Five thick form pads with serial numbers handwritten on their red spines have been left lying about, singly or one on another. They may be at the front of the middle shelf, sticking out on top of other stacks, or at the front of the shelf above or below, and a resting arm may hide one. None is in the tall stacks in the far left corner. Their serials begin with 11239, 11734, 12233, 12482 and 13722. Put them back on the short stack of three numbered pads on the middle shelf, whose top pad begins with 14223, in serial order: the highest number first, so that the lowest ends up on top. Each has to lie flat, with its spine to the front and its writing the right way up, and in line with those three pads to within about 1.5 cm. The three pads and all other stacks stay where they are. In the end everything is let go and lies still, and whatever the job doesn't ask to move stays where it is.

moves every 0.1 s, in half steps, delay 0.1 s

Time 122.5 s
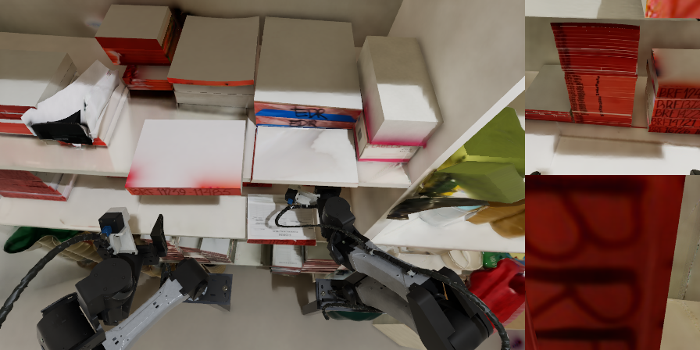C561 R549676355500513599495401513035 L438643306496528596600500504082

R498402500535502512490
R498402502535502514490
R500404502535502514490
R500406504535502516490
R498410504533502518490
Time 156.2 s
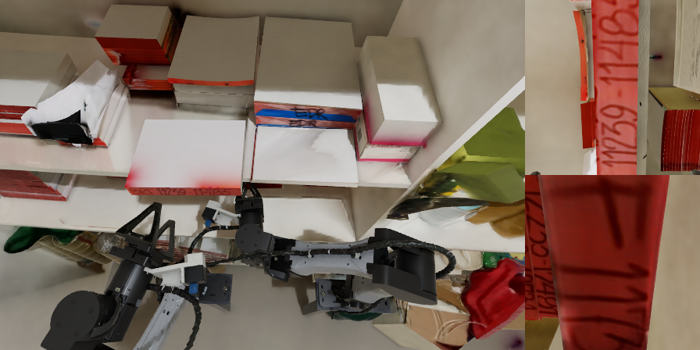C561 R494657339492501600496400501035 L460618299529501596500600499082

R470494580519496513490
R471488558517494513490
R473488548513492515490
R474486539509490518490
R472486536507488520490
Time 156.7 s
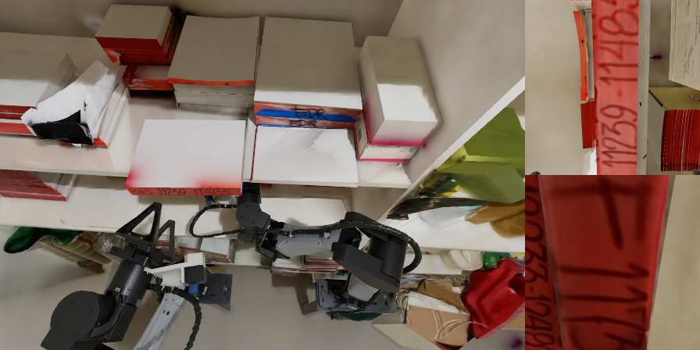C561 R494660352497497600494400497035 L460618299529501596500600499082

R474496531503490516490
R480504529501492512490
R483510527499494510490
R481510521498494508490
R481514515496494504490
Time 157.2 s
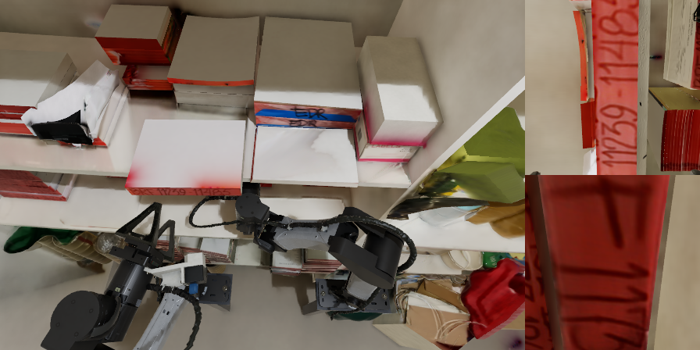C561 R495660357498498600497400498035 L460618299529501596500600499082

R481516513496494502490
R483516513496494502490
R485516513496496502490
R487514513
R487508511498496506490
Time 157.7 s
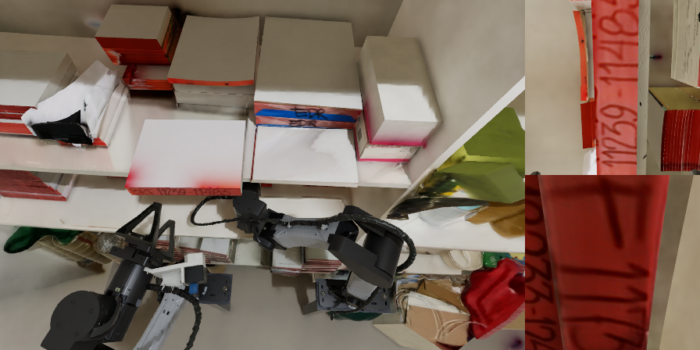C561 R495663358498502600494400502035 L460618299529501596500600499082

R484504509500496506490
R484504509500496504490
R484504507
R484504507
R486504507
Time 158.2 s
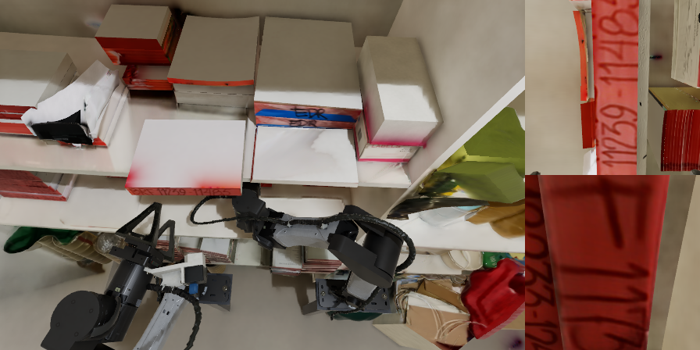C561 R494663358498503600495400502035 L460618299529501596500600499082

R490504505
R494502500
R496502500
hold
hold
